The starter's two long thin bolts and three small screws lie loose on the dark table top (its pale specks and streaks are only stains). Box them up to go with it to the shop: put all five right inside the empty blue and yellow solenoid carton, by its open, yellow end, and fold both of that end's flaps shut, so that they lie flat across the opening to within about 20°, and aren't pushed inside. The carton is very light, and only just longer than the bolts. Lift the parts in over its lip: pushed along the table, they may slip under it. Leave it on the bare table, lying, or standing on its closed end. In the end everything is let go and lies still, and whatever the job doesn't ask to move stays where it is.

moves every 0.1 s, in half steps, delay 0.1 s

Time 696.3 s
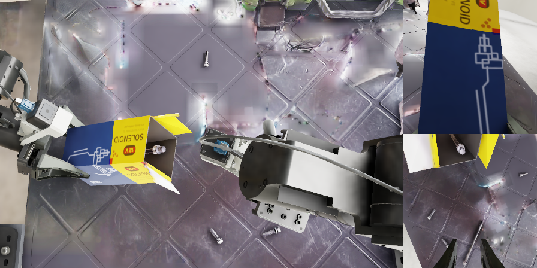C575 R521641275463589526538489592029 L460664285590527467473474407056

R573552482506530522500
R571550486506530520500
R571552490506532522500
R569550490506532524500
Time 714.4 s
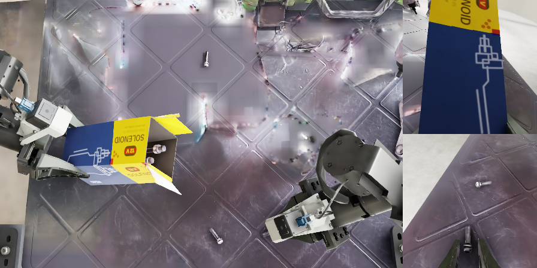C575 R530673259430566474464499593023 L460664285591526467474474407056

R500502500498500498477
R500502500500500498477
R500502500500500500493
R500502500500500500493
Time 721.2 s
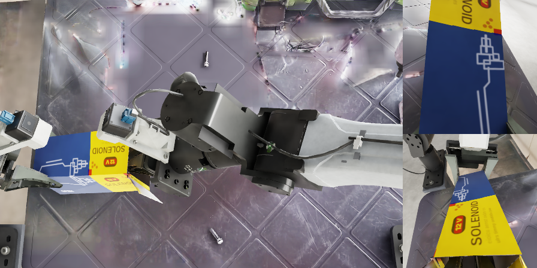C575 R476650282421561498511518598015 L449665282585544472484471406056

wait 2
R534478499500502500500
R568456496500506498500
R602426495504518496509
R612398500508530499509
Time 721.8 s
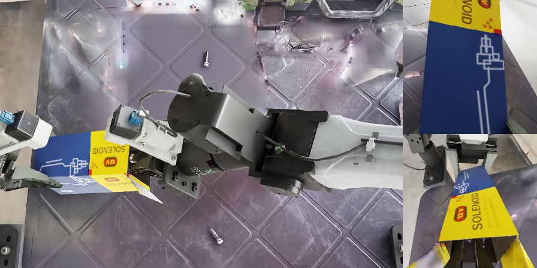C575 R483646280423564499514518597018 L449665282585544472484471406056

R611400502510542499505
R612422494510548495500
R599480479509554491500
R584522472509558489500
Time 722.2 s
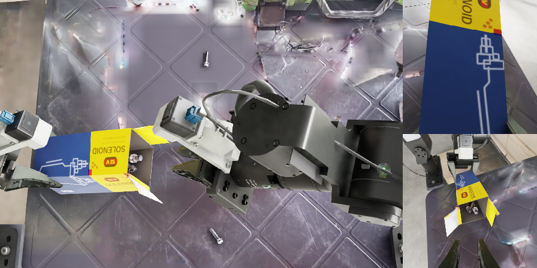C575 R498629276424563517532512594023 L449665282585544472484471406056

R564564472507554487500
R551582481507552489500
R541582486507548493500
R532566499507538493500
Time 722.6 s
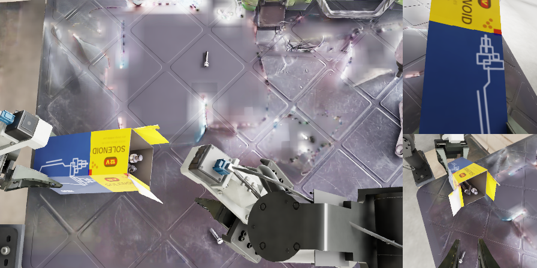C575 R503638267432566533550508586023 L449665282585544472484471406056

R534572497507536491500
R529572489507536493500
R530584479507536491500
R531570491505530493500
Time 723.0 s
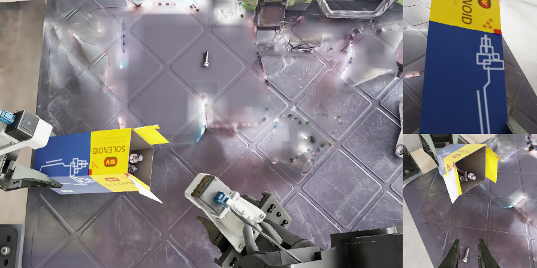C575 R504649261440567543561504579023 L449665282585544472484471406056

R532556497506530497500
R528546500508526497500
R528546496508522495500
R524538500506520497500
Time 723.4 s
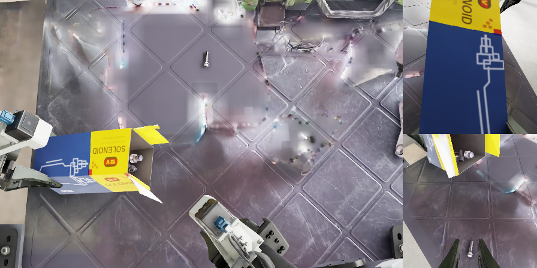C575 R506657258447568550569501572023 L449665282585544472484471406056

R518524502506518499500
R514518503506516499500
R512514503506514499500
R508508501504512502500
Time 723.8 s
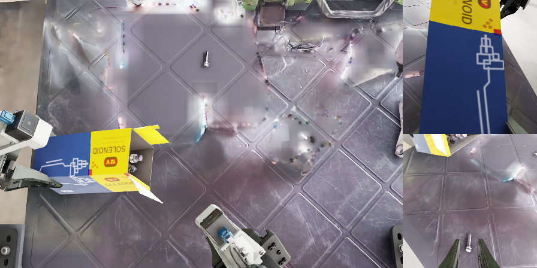C575 R507662256451568554574499568023 L449665282585544472484471406056

R508508501504510502500
R508510501506510501500
R508506503506508499500
R509502507506506499500
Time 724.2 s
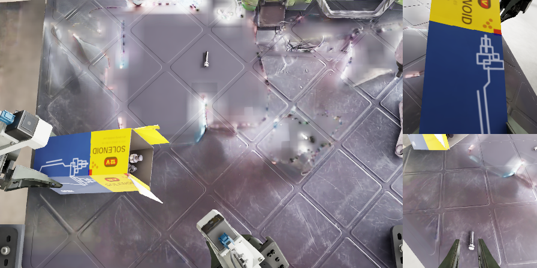C575 R507664255453568556576499565023 L449665282585544472484471406056

R509496509504504500500
R507496509504504500500
R507496509506504499500
R507496509506504499500
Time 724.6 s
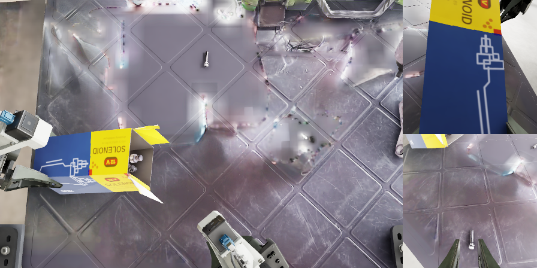C575 R508664255453568557577499564023 L449665282585544472484471406056

R507496507
R504498504
hold
hold
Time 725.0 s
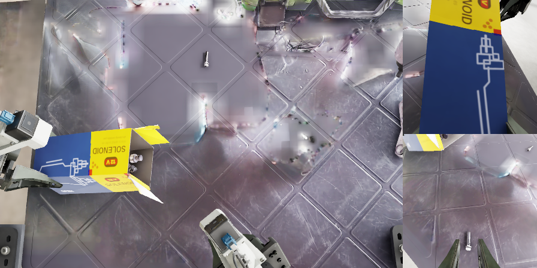C575 R508663256454566559578498563023 L449665282585544472484471406056

hold
hold
R502522498
R502542496500502498500
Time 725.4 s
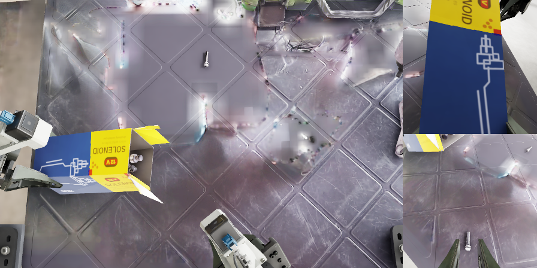C575 R508663255453566559578499563023 L449665282585544472484471406056

R506554495500504496500
R510556497500504496500
R508544499
R510538503
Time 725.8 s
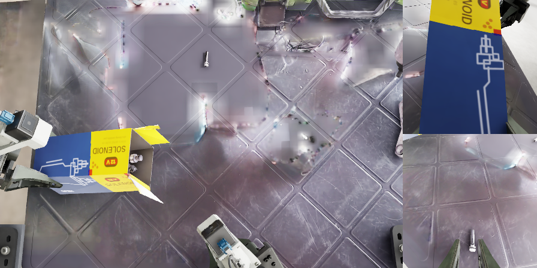C575 R507670254454566559579499562023 L449665282585544472484471406056

R517530507
R519522506
R517516507
R516516505
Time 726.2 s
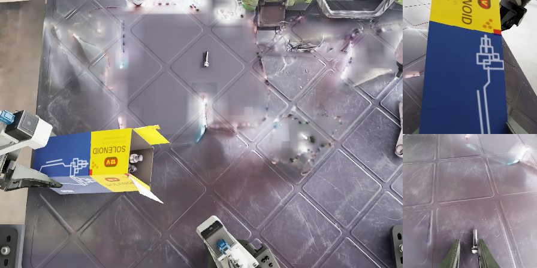C575 R507672254454566559579500562023 L449665282585544472484471406056

R516516505
R516516505
R512512505
R506506503
R502502502500500498477
